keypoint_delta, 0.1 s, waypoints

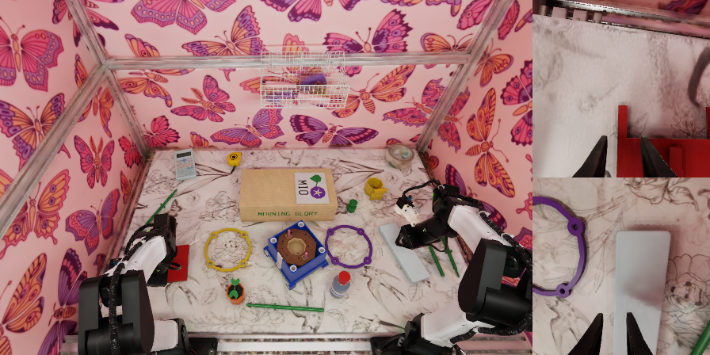R 404 814 412, -26 95 19, 94 20 28, 23. L -357 840 314, -50 86 -4, -13 -3 99, 31. Camera 880, -1 77 64, 100 1 0

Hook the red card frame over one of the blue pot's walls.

R508423455478480539482477556 L488522506501500494498499503
